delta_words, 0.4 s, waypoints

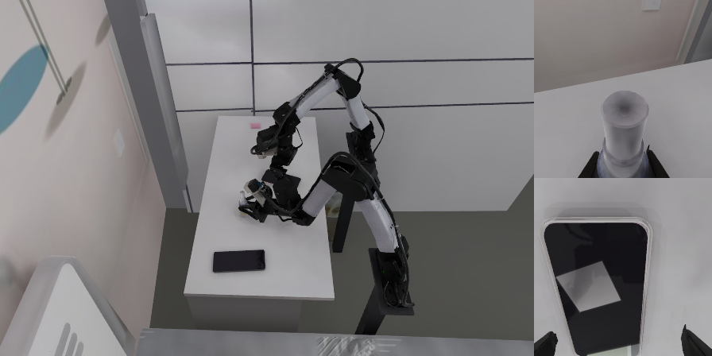R 64 987 1028, 1 100 0, 36 -1 93, 92. L -82 978 846, -89 29 35, 36 -2 93, 31. Camera 1032, 0 71 71, 100 0 0

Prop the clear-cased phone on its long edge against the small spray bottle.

R left 2 up 1 near 3 tipaway 0 L right 3 down 4 near 1 tipnear 1 cw 1 close 31
